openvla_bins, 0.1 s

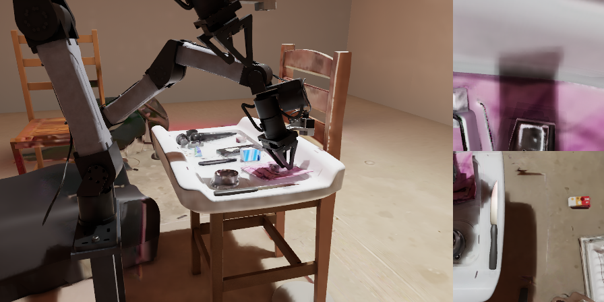R 20 -170 660, 47 80 38, 29 27 -92, 92. L 159 34 971, 34 88 32, 43 16 -89, 25. Camera 345, -1 -96 -28

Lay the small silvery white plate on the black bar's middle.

128 128 128 128 128 128 255 128 128 129 128 128 128 60
